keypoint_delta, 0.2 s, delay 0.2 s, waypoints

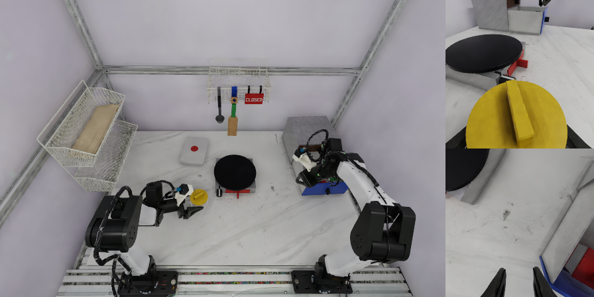R 332 750 472, -31 90 30, 83 10 55, 31. L -94 816 410, 91 27 32, 34 -2 -94, 72. Camera 890, 1 76 65, 100 -1 0

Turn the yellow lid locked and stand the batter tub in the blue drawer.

R449504478464480473445483505 L557504480495492465532491453
